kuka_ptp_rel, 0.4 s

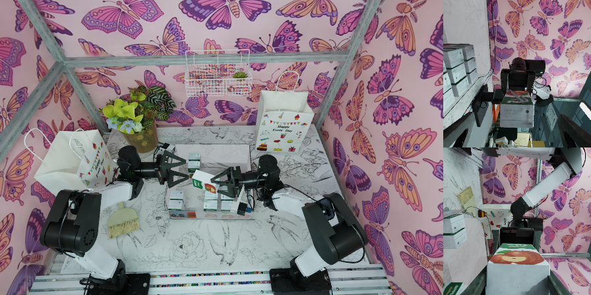R joints 23 89 38 49 -73 -91, 252 -25 239, -10 100 0, 1 1 100, 50. L joints -10 96 45 48 81 -88, 317 82 237, -2 -100 -1, 3 -1 100, 92. Camera -133 -40 919, 62 -1 -78, -3 -100 -1

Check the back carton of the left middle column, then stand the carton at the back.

R: PTP_REL {A1 -0.06, A2 0.06, A3 0.03, A4 0.02, A5 -0.13, A6 -0.08}
R: GRIP(39.2)
L: GRIP(92.4)
